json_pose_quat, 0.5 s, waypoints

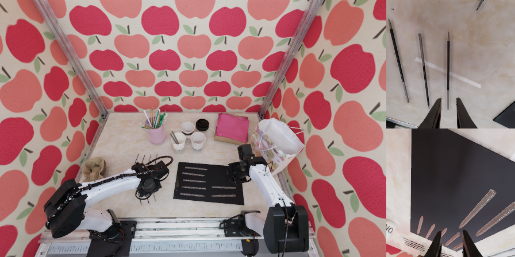R 218 -250 76, 17 28 -95, -94 -25 -24, 24. L 165 145 42, 10 5 -99, 43 -90 -1, 18. Camera -114 -48 890, 63 -2 -78, -1 -100 1
{"right": {"position": [0.218, -0.250, 0.076], "rotation": [0.164, -0.790, 0.590, 0.015], "gripper": 0.024}, "left": {"position": [0.165, 0.145, 0.042], "rotation": [0.015, -0.973, -0.223, -0.053], "gripper": 0.018}}

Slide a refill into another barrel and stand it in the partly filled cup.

{"right": {"position": [0.190, -0.271, 0.045], "rotation": [0.062, -0.685, 0.723, 0.061]}, "left": {"position": [0.165, 0.146, 0.042], "rotation": [0.016, -0.973, -0.223, -0.054], "gripper": 0.019}}
